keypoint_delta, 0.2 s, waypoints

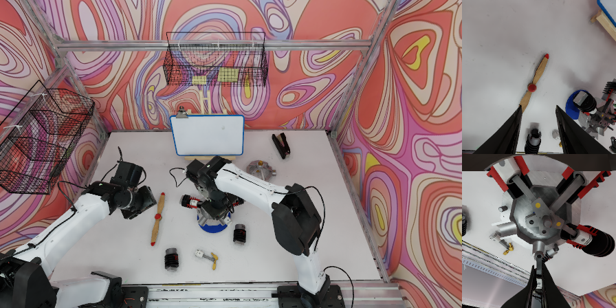R -31 760 360, 6 100 -3, 74 -2 68, 7. L -292 756 393, 10 93 36, 85 -27 45, 48. Camera 881, 0 77 64, 100 0 0

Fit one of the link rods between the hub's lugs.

R499509502499499505489500495 L500500500497501498504498502
